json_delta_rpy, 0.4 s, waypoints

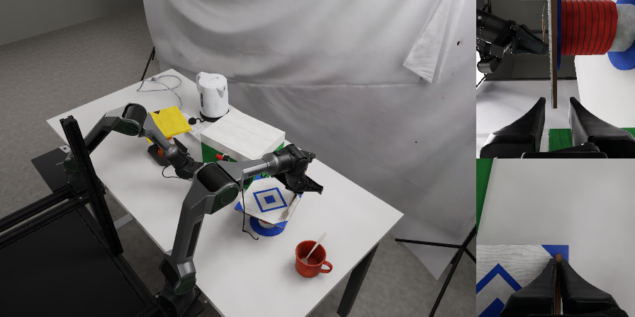R 461 -307 141, 36 12 -92, 34 -94 2, 5. L 394 -135 110, 57 -82 -1, 0 1 -100, 26. Camera -230 -798 1037, 49 55 -68, 75 -67 0

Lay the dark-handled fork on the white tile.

{"right": {"position": {"x": -1.5, "y": 2.7, "z": -6.1}, "rotation": {"roll": 0.3, "pitch": 1.0, "yaw": 0.4}, "grip": 0.00}, "left": {"position": {"x": 0.2, "y": 0.1, "z": 0.0}}}
